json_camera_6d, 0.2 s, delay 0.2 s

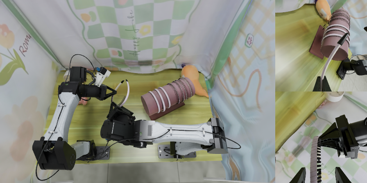R -91 65 723, -33 -56 76, -70 -40 -60, 47. L -116 4 806, 81 5 58, 56 19 -80, 4. Camera 954, -2 -45 -89
{"right": {"position": [-0.091, 0.065, 0.723], "rotation": [-0.636, 0.729, 0.253, -0.695, -0.400, -0.597], "gripper": 0.047}, "left": {"position": [-0.116, 0.004, 0.806], "rotation": [0.149, -0.980, -0.132, 0.564, 0.194, -0.803], "gripper": 0.004}}

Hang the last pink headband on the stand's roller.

{"right": {"position": [-0.094, 0.069, 0.729], "rotation": [-0.598, 0.762, 0.251, -0.724, -0.378, -0.577], "gripper": 0.048}, "left": {"position": [-0.116, 0.003, 0.806], "rotation": [0.149, -0.980, -0.132, 0.564, 0.193, -0.803], "gripper": 0.000}}
